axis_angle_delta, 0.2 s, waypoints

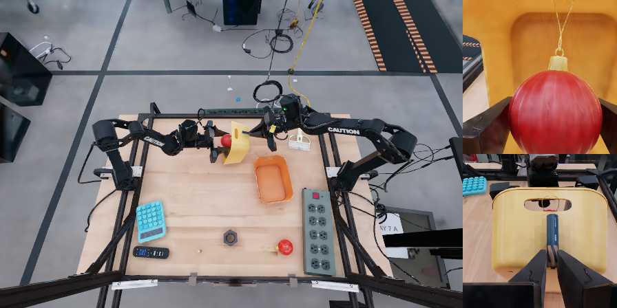R 168 -73 187, -3 89 -45, 100 3 -1, 9. L 167 26 119, 15 -95 -27, -99 -15 -2, 60. Camera -254 1 924, 41 1 -91, 1 -100 -1

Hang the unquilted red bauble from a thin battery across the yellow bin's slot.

right position: 0.0 0.0 0.0; rotation: 0.66 -0.57 0.49 0.1; gripper: 0.0
left position: 0.0 -0.1 0.6; rotation: -0.68 0.07 0.73 0.3; gripper: 1.9
